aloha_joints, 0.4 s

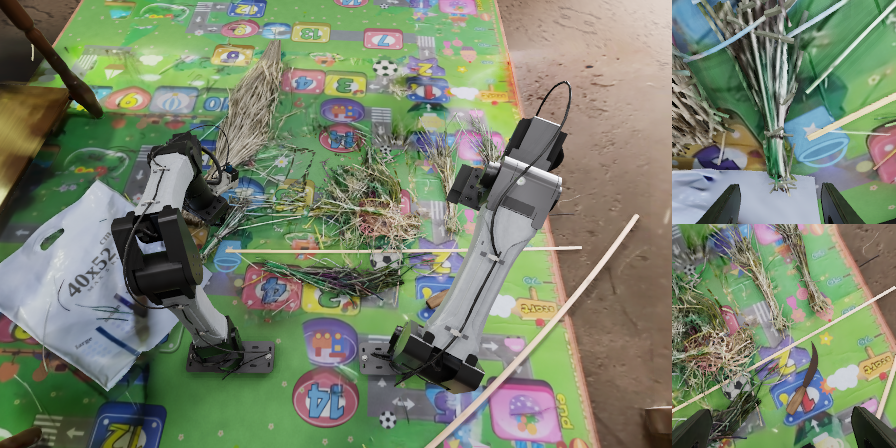R joints -28 75 101 -85 -1 0, 240 -323 339, 46 -23 -86, -45 -89 -1, 92. L joints 12 103 81 -68 0 44, 320 271 110, 0 0 -100, -52 -85 0, 53. Camera -117 -45 915, 47 0 -88, 1 -100 0
[0.215, 1.795, 1.412, -1.188, -0.002, 0.770, 0.57, -0.483, 1.307, 1.762, -1.485, -0.012, -0.008, 1.00]

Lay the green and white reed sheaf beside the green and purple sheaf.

[0.231, 1.838, 1.355, -1.111, -0.004, 0.744, 0.56, -0.483, 1.307, 1.762, -1.485, -0.012, -0.008, 1.00]
